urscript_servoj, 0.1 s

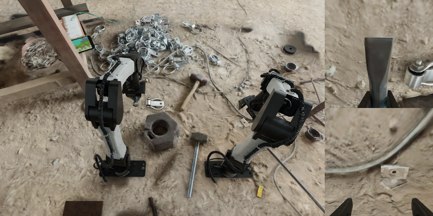R joints -29 93 61 -60 -7 35, 243 -341 60, 4 11 -99, -90 -43 -8, 75. L joints -8 103 79 -67 0 -8, 323 188 82, -1 1 -100, 0 -100 -1, 20. Camera -179 47 816, 52 1 -86, 1 -100 -1
servoj([-0.5041, 1.6151, 1.0687, -1.0494, -0.1153, 0.6181]) # right
rq_move(52) # right
servoj([-0.1334, 1.7971, 1.3857, -1.1679, -0.0063, -0.1363]) # left
rq_move(201) # left

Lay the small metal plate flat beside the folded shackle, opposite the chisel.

servoj([-0.5102, 1.6201, 1.0657, -1.0849, -0.0861, 0.6308]) # right
servoj([-0.1316, 1.7955, 1.3918, -1.1719, 0.0031, -0.1339]) # left
rq_move(255) # left
